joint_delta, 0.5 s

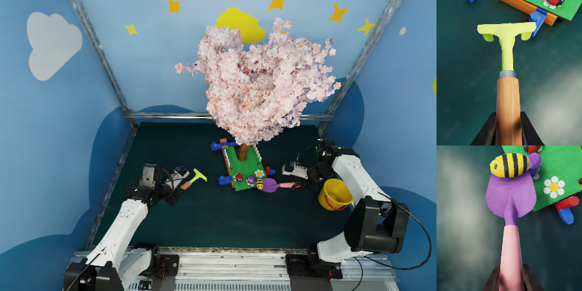R joints -3 88 70 -72 -28 -84, 272 -258 139, 7 45 -89, 98 -21 -3, 22. L joints -5 59 39 -36 23 29, 254 215 121, 48 -43 -76, -67 -74 0, 22. Camera -126 62 870, 64 0 -77, 1 -100 1

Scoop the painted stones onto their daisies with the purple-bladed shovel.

R434451415623477657478 L560483436670445365478
